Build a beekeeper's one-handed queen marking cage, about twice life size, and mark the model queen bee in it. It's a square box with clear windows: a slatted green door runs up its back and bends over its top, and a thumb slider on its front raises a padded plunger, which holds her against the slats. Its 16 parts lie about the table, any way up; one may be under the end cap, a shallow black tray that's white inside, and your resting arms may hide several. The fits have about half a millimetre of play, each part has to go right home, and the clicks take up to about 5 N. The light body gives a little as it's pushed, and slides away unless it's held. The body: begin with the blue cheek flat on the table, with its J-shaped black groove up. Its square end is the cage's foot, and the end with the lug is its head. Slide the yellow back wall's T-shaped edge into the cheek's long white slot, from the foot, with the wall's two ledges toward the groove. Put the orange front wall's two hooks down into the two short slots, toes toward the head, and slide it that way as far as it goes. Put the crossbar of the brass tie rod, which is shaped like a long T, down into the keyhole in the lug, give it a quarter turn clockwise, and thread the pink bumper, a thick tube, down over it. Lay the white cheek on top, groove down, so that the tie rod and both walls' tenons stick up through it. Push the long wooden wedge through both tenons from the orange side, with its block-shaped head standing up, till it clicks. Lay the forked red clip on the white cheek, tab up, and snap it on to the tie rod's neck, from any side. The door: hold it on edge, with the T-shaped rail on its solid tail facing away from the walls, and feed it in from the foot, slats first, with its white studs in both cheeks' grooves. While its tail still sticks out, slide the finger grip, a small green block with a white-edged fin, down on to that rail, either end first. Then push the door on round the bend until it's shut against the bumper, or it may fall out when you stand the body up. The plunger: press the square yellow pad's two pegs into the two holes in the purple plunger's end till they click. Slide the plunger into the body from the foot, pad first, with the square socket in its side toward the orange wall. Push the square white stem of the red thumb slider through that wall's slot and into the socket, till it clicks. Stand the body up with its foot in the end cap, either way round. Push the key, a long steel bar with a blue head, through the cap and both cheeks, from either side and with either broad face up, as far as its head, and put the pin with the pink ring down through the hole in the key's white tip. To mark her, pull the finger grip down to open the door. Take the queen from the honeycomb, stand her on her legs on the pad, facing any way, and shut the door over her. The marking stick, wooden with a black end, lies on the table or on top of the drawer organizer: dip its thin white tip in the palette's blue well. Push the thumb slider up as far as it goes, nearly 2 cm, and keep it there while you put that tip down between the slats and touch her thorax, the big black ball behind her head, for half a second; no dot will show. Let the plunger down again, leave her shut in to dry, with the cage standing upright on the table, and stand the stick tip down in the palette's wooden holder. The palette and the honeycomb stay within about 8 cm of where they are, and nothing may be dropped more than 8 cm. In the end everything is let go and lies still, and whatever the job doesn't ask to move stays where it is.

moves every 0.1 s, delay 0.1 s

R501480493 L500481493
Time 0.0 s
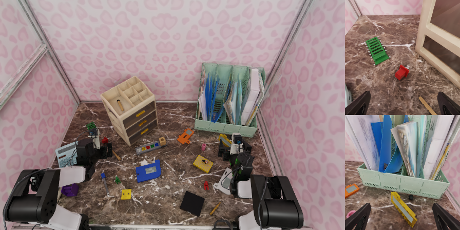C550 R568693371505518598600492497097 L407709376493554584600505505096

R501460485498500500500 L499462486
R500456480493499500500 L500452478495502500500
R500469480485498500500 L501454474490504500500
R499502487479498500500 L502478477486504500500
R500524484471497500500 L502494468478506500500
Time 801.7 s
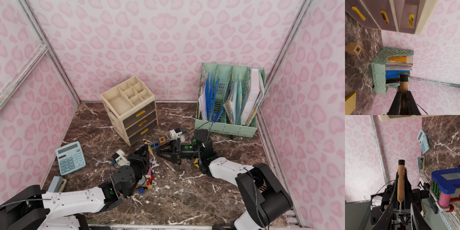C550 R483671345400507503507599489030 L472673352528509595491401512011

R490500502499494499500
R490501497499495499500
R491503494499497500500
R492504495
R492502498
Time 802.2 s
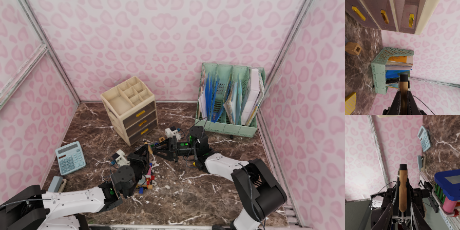C550 R479671346400507498508599488030 L472673352528509595491401512011

R492500500
R493498501
R496497502
R499498502
R500498502
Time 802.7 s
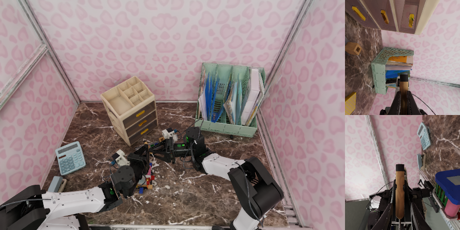C550 R476672345400508496508599488030 L472673352528509595491401512011

R500498501
hold
hold
R501499500501500500470
R501500500501500500470
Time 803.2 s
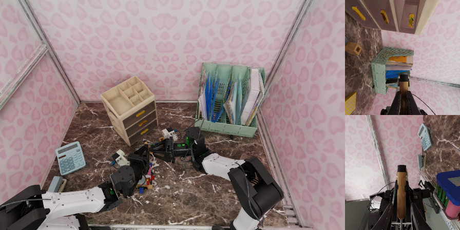C550 R476672345400507497507599488021 L472673352528509595491401512011

R501500500500500500489
R501500500500500500490
R501500500500500500490
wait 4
L500500500500500500514
L500500500500500500514
L500500500500500500512
hold
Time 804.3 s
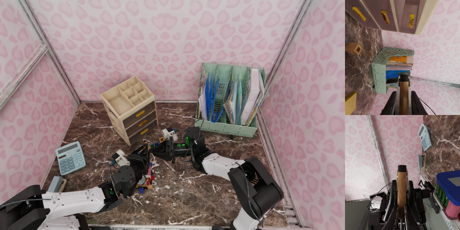C550 R476672345400507497507599488011 L472674352528509595492401512023

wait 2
L498499492
L496499486
L495497483
L495494488
L494495491
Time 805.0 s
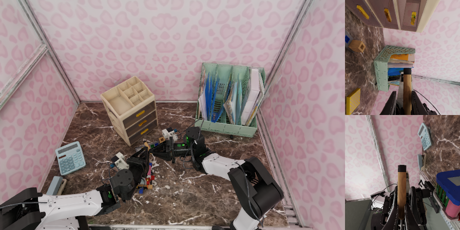C550 R476672345400507496508599488011 L472674348530510595493401513023

L494496493
L493496491
L493495491
L493495491
L494495491
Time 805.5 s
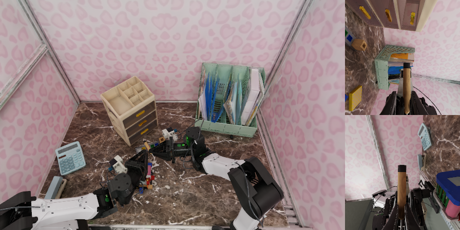C550 R476672345400507497508599488011 L470674345530510595493401513023

L495496494
L495496497
L495497499
L496496499
L496496499
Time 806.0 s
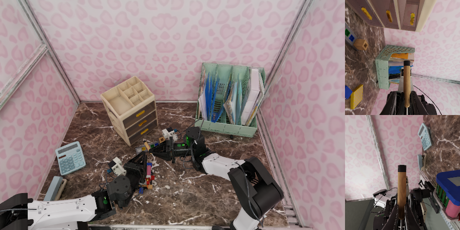C550 R476672345400507497507599488011 L470674343530510595493401513023

L497495499
L497496500
L499498500
hold
hold
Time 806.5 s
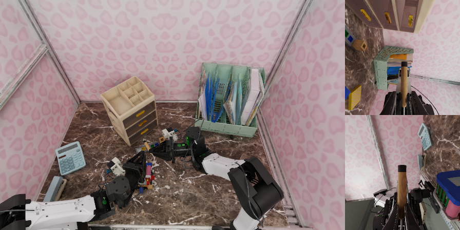C550 R476672345400507497507599488011 L469673343529509595492401512023

hold
hold
R503504500508498499490 L501499500504505504507
R506508499516497498490 L501498501508510508507
R507512498522495497490 L502495500512514511500
R509514497524494497490 L505489501515517512500
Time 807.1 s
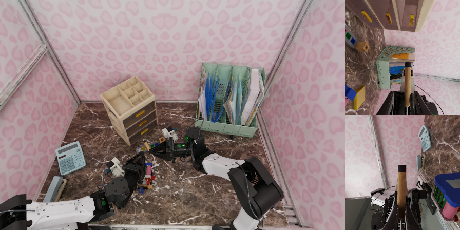C550 R476672345400508496508600497011 L468675343531509595498401510029

R510514495526492497490 L509484499517520512500
R510513494527492497490 L511483498518521512500
R510513493527491497490 L512482496518522513500
R509512493527491497490 L513482495519523513500
R509510493527491498490 L513483494519523513500
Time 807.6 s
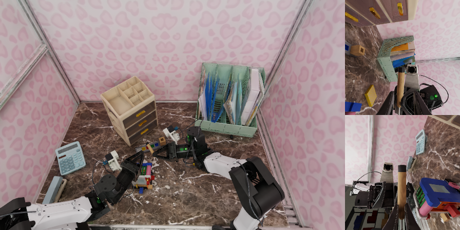C550 R479678344401515493512595529011 L468675344548502588514401495029

R509509493527491498490 L513485493519523514500
R509508494528491498490 L513486491519523514500
R510507494528491498490 L512487491520524514500
R509507495528491498490 L512488490520524514500
R509506495528491498490 L512489490520524514500
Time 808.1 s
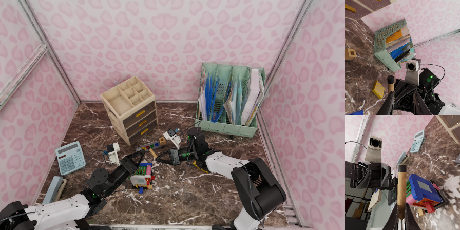C550 R482684342403522491513580559011 L469673345566498575527407474029

R509506496528491498490 L513492489519524515500
R509506497528491498490 L513492490520524515500
R509507498528492498490 L513490492520524514500
R509507499528492498490 L513492493520524514500
R509507498527492498490 L511495492520524515500
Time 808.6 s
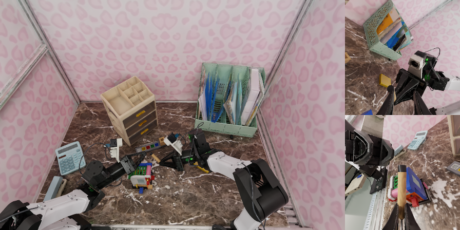C550 R486688340405529490508555583011 L470673344582500558533419452029

R509508498527493498490 L510498492519523515500
R510509497526493498490 L509500492519523515500
R510512495526493497490 L508502493519523515500
R509511495517495497490 L507505493518523515500
R506507496509496498490 L506507493518523515500
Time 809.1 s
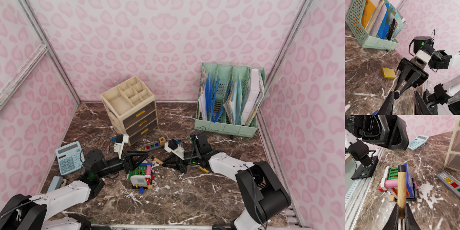C550 R488691339406535493501523597011 L472674343593506537532436431029

R504504497503498498490 L505508493517522515500
R504502497 L504510493517522514500
R503502497 L503511493516522514500
R503501497 L503513494516522514500
R502500498 L502513493515522514500
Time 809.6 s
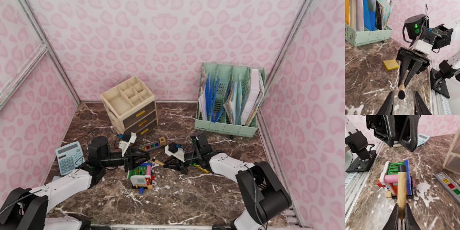C550 R489692339407537494499516599011 L474677343597519517524456413029

R501499498 L501514492515522514500
L500514491514522514500
R500498500 L499515490513522513500
L502513489509517509500
L505511488505513505500
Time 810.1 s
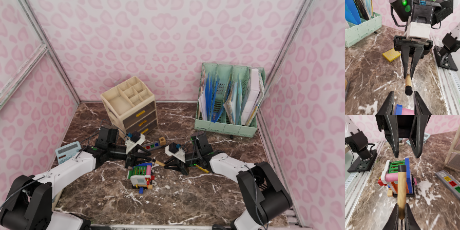C550 R490693338408538493500518598011 L475681343594535501510477403029

R499498500 L507508490503508502500
R499498500 L509504495502506500500
R499498500 L509501500503504500500
R499498500 L509501502502503499500
R499498501 L508500503503502499500
